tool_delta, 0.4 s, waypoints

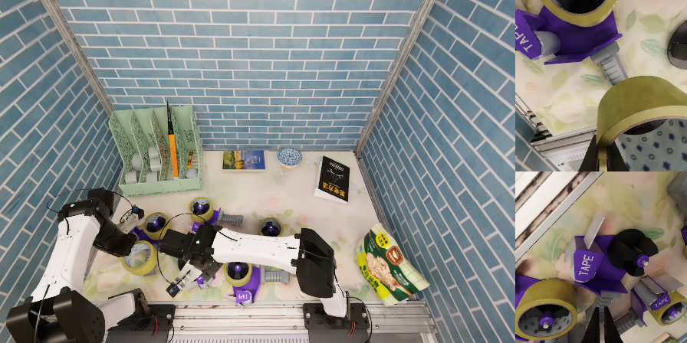R -162 751 246, -19 97 16, -75 -25 61, 5. L -403 739 281, -1 100 -1, 95 0 -31, 8. Camera 880, 1 77 64, 100 -1 0

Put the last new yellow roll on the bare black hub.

R500500500500500500499 L537598499499499529493
